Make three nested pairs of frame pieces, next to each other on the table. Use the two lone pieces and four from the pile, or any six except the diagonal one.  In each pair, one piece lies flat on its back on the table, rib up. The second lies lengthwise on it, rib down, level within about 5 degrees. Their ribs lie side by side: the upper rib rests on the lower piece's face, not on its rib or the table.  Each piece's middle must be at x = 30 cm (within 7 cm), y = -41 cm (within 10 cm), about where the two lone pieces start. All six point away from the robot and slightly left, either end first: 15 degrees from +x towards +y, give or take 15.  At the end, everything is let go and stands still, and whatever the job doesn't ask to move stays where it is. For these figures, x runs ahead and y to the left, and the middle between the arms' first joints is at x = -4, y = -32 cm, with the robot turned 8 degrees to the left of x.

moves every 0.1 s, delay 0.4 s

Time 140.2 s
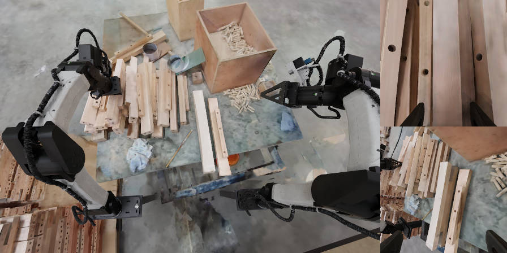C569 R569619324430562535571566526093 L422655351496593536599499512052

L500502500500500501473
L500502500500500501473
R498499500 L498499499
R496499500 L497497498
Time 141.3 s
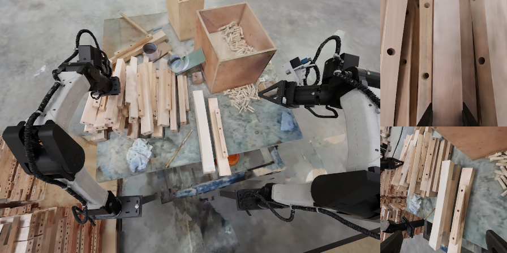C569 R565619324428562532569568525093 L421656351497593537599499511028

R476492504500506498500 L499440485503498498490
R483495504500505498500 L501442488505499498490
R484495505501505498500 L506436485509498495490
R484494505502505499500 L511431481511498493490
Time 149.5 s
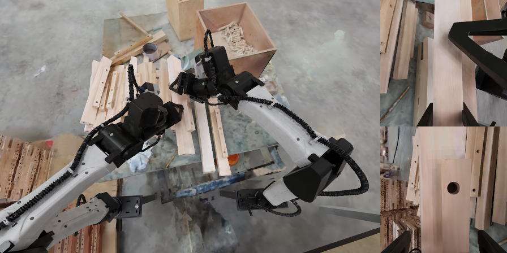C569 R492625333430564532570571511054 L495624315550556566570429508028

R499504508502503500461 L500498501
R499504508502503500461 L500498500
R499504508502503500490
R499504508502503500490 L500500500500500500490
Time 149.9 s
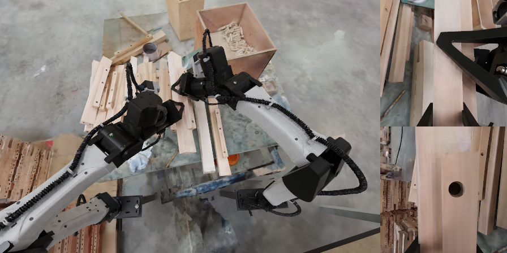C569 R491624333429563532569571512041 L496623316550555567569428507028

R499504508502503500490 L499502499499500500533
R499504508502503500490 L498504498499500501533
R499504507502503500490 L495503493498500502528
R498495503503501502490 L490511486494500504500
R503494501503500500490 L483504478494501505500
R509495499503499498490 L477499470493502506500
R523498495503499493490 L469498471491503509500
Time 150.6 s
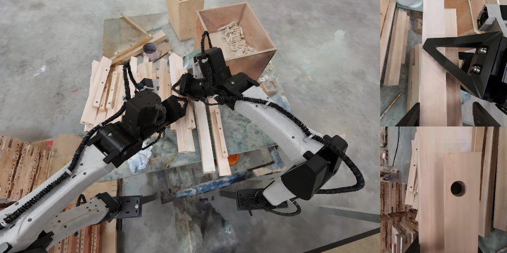C569 R491627334431564534570570509040 L496621317551551569568426505060

R536498491503498489490 L462509474487503516500
R534494489503498490490 L467532480483503520500
R542489488504498490490 L465550486479504524500
R545483485506498490490 L464556490477505527500
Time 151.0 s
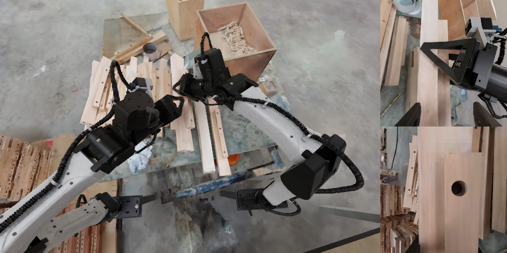C569 R493630335434566535573568509040 L492609313552544573564423500060

R549480482507497489490 L461552494477506528500
R538475484507497492490 L473552492478506523500
R538480484506497492490 L475559493476507524481
R540487483505497490490 L472563496475507525481
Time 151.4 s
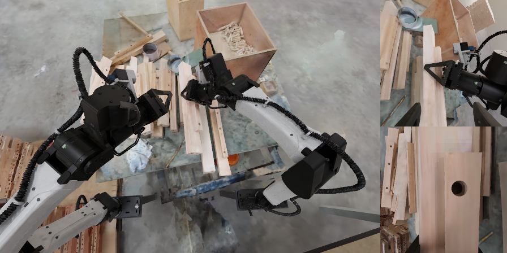C569 R503638334444576533582557506040 L481603313546549575571430502060

R547494480504498487490 L466560503475506526489
R538490483504498490490 L473556497476506521500
R537490483504498490490 L475557496475507521500
R538492483505497490490 L474557497475507521500
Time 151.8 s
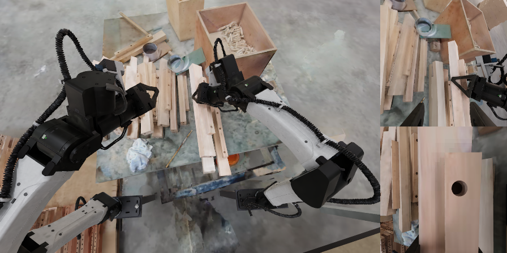C569 R513638331452580535587548508040 L473603317537557573581441505042

R545497481504497487490 L468557503474506522500
R537494484504498490490 L475556496475506518500
R536496485504498489490 L475557495475506519500
R536500484504497488490 L473556496475506520500
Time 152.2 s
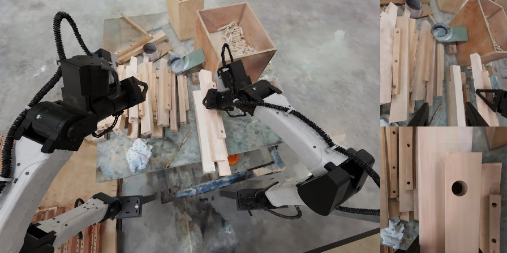C569 R524642328462586536593537509040 L465605324527564571589455507042

R541505483504498486490 L467556503474504521500
R533498487504498490490 L472555497475503518500
R530501490505498490490 L471557495474503519500
R529505491505498490490 L469557495474503520500
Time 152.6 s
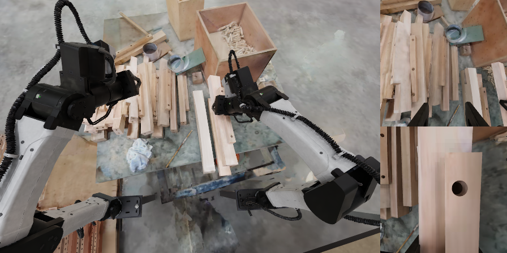C569 R534647325473590535596525509040 L458608330520571568594467506042

R533512490505498488490 L463557502474502522500
R531516492505499489490 L459561505473501524500
R526517496507498491490 L458563504472502525500
R519513500508498493490 L461561500473502523500
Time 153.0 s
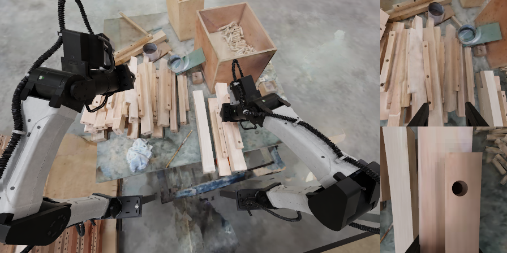C569 R543654321484592535599513509040 L451611337511575565598480507042

R513506503508498496490 L460561500473502523500
R509501507508499498490 L459562500472501524500
R506498508507499500490 L461561500472501523500
R506496506506499500490 L461564499472501523500
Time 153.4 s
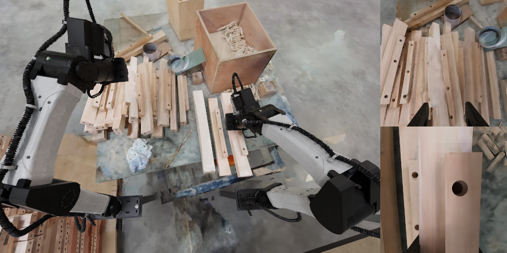C569 R550665317494594533599503509040 L443615346498578562600497508042

R505495504504499499490 L460566497471501523500
R505494502503499499490 L462563496472501522500
R505493501503499499490 L462565498472500522500
R505493500 L462567498473500522500
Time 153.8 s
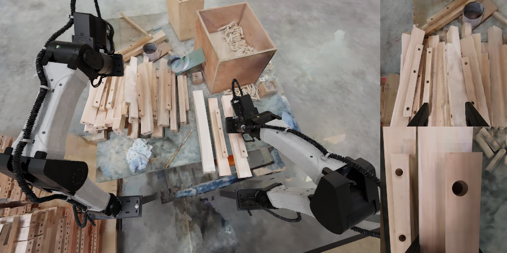C569 R552670318495593537599501510040 L433621356481579558598518508042

R505493499 L464566497474500521500
R505492500 L465567496475500520500
R505492500 L468565496476500519500
R505492499 L471562495477500517500
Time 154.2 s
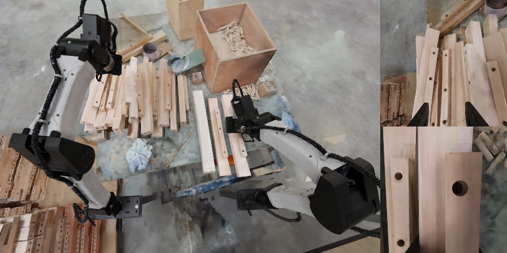C569 R552671319495592538600501510040 L424629362466578552593536507042

R505492499 L475558491478500514500
R505492499 L477555488479500511500
R505492499 L479552485479499509500
R505492499 L481555483479499508500
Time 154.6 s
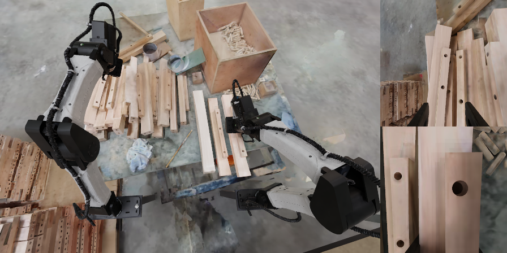C569 R552671319495592538600501510040 L417637368453574548586551505042

R505492499 L483560482477499507500
R504493499 L484560480477499506500
R503494498 L485561479476499505500
R502495498 L486559477477499504500
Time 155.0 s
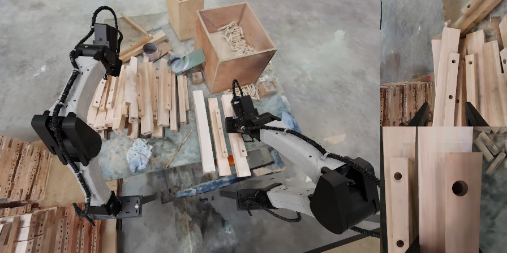C569 R552671319495592538599501510040 L413639371448570548582557505042

R502495498 L486560477477499504500
R502495498 L486561476477499503500
R502495498 L487562475476498503500
R502495498 L489563473475498503500
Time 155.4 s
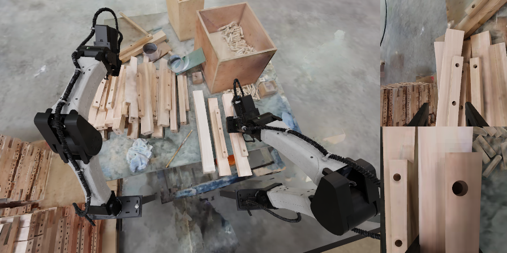C569 R553670319496592539599500511040 L411640373446569548580560505042

R502496497 L490562472475499502500
R501496497 L491559472476499502500
R501498497 L492558472476499502500
R501500497 L492558472476499502500
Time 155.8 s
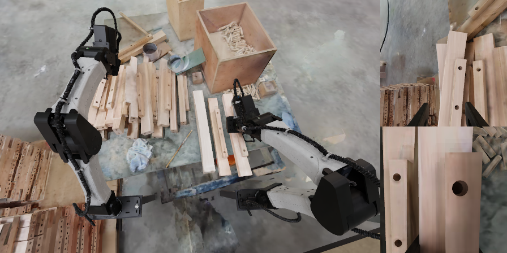C569 R553670319496592539599500511040 L410641374445568549579560506042

R501500497 L492558471475499502500
R501500497 L491558471475499502500
R501500498 L492558471476498502500
R501500498 L492559471476498502500
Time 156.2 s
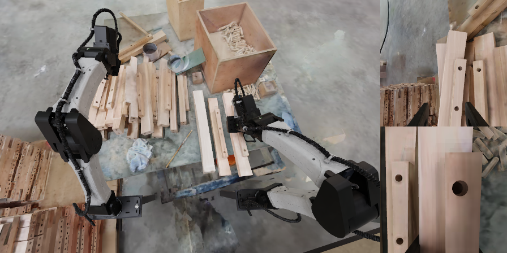C569 R553669319495591540599500511040 L410641374445567549579561506042

R501500498 L492559471476498502500
R501500498 L491558471476499502500
R501500498 L492559471475499502500
R501500498 L492559471475499502500
L492558471476498502500
L492558471476498502500
L492558471476499502500
L492558471475499502500
L492558471475499502500
L492558471476498502500
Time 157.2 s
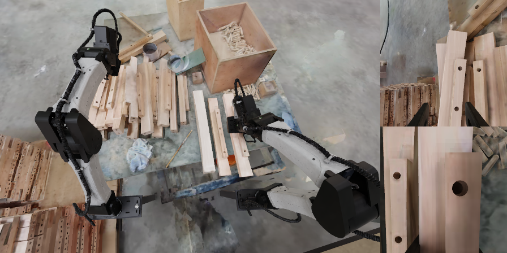C569 R553669319496592539599500511040 L410641374445567549579561506042

L492558471476498502500
L492558471475499502500
L492558471475499502500
L492558471475499502500
L492558471476499502500
L492558471476499502500
L492558471475498502500
L492557471476498501500
L492557471476499501500
L492557471476499502500
L492557471475499502500
L492557471476499501500
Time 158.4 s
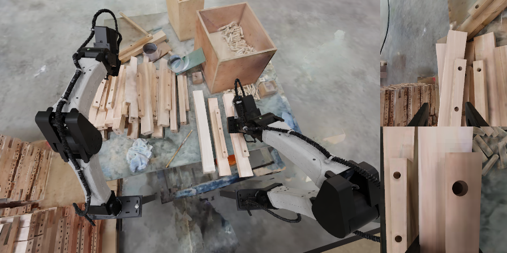C569 R553669319496592539599500511040 L410641374445567549579561506042

L492557471476498501500
L492557471476498501500
L492557471475499502500
L492557471476499502500
L492557471476499502500
L492557471476498501500
L492557471476498501500
L492557471475499502500
L492557471475499502500
L492557471475499502500
L492557471476498501500
L492557471476498501500
L492553471476499501500
L493548471477499501500
L494545471478499501500
L495545471478499501500
L495544471479499501500
L495545471478499501500
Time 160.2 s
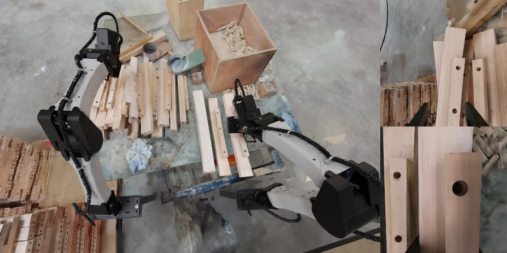C569 R553669319496592539599500511040 L409644374444568547579561504042

L495545471478499501500
L495544471479499501500
L495544472479499501500
L495544472479499501500
L495544472479499501500
L495544472479499501500
L495544472479499501500
L495541473480499501500
L496530476483499501500
L497515481488500501500
L499504487493500501500
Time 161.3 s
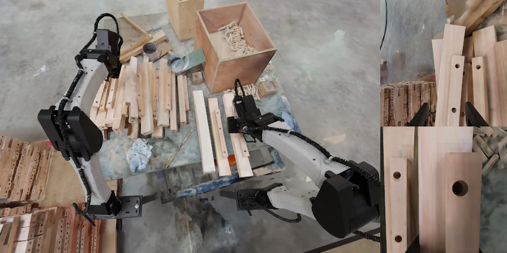C569 R553669319496592539599500511040 L409648373444570544579561502042

L499500490495500501500
L499500491496500501500
L500500491496500501500
L500500491496500500500
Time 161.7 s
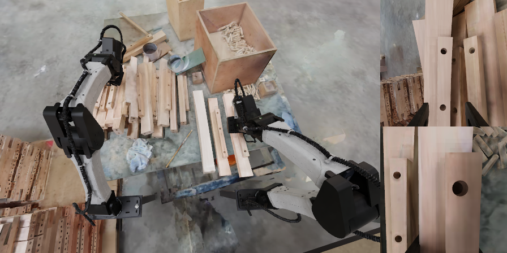C569 R553669319496592539599500511040 L408655369444574536579562496042

L500498492496500500500
L500498492496500500500
R500502500 L498499492496500500500
R500504500 L497500493497500500500
R499511500 L493503493497500500500
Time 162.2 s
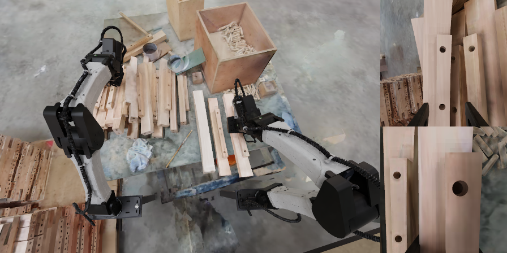C569 R553669319496592539599500511040 L408656368443575535579562495042

R500518500 L489507494496500500500
R500526500 L487508497
R500534498 L487509502
R500537499 L490512504
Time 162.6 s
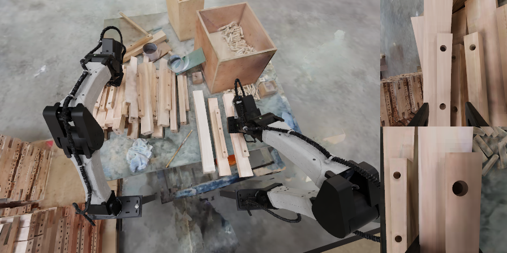C569 R553669319496592539599500511040 L407657368443575534579562495042

R500538499 L493515505
R500534500 L496512505498502499500
R499530500 L499509505499503499500
R499524500499500500514 L500506503499502498492
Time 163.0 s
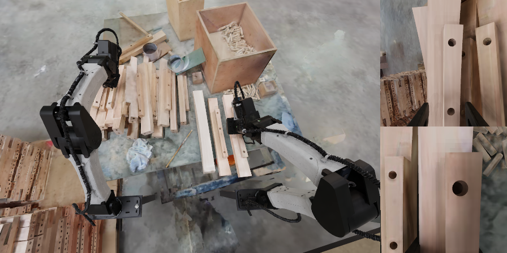C569 R553674319495591540599500511040 L401659367442575532578562496042

R500521499499500500514 L501506501498502498492
R500514498498500499513 L502505500498502498487
R502511494496500499500 L503504500498502498491
R503503490495500498500 L503503499499501498470
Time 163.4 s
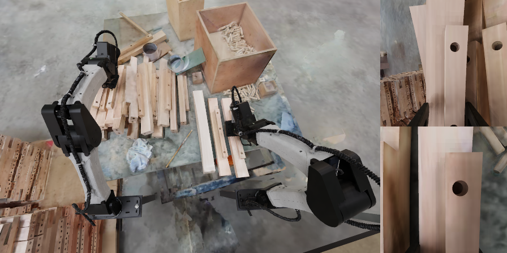C569 R553680319495591540599500511040 L400661369441574532577563495040

R503492490495500499500 L502501499499501498474
R504482490495500501500 L502500499499501498482
R504475492495500503500 L502500499499501498482
R505481489493499507500 L503497499499501498482
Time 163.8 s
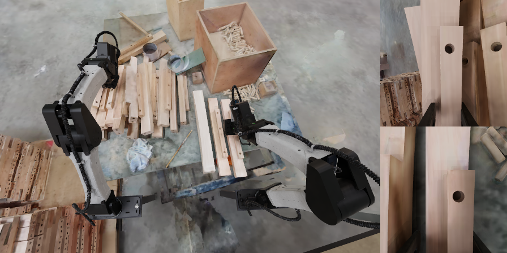C569 R552679321494590543599501511052 L400663369442575532578563494018

R503490485491498509500 L504494498
R500497481489497512540 L506487497
R495497481489496514540 L508479496
R490494484491495516523 L509467493
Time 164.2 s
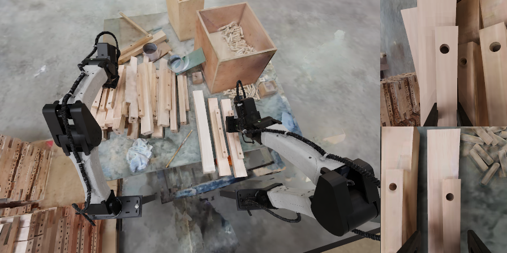C569 R554669323493588547600503509052 L400663369442575532578563494018

R486492485492495517500 L510456491
R483491486492495518500 L509445487502500497490
R482491486492495518500 L508436483504499494490
R481490486492495518500 L509431477506499488490
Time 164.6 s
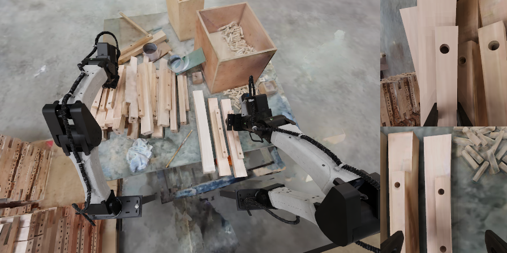C569 R557665320485589543599514507093 L400662368443576531578562492018

R484495487493496514500 L509433481508499490490
R483495487493496515500 L511427477510499486490
R482494488492497516500 L514425475511499481490
R485496489492498514500 L512433480511499484490
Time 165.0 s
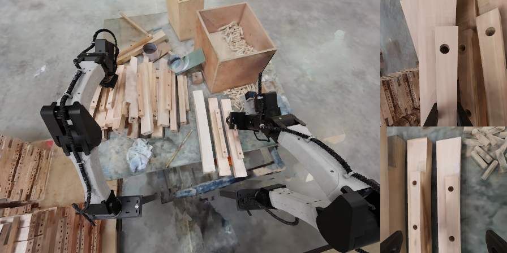C569 R554660319472586542596527509093 L402659365446580526581558489018

R484493490493498515500 L515432477511498481490
R482492489493498516500 L522434475511498478490
R481489489493498518500 L529433472511498474490
R483492490493498515500 L525438477511499480490
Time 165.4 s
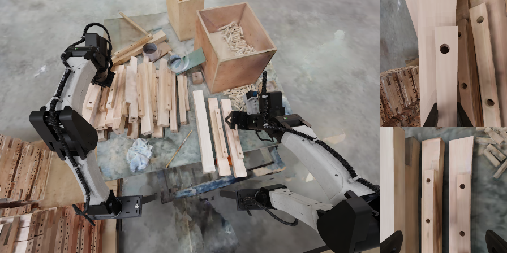C569 R552657318462584540592537510093 L404650359458587526588546491018

R483492490493498516500 L529438476511498478490
R481491490492498517500 L534440475512498476490
R480489490492498519500 L540440473511498472490
R478487490493497520500 L544439471512498470490
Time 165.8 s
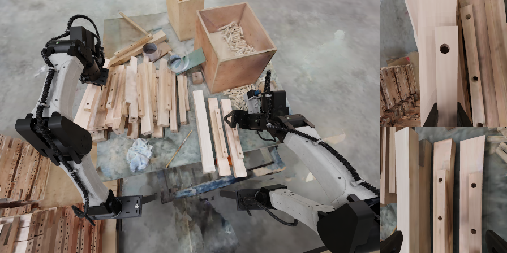C569 R549654317454579539588546510093 L407643354473592527596529495018

R478485490493497520500 L548442471511498469490
R477484491494497520500 L551447471510498468490
R477484493494497521500 L554453471509499467490
R477484494495497521500 L556457472508499466490
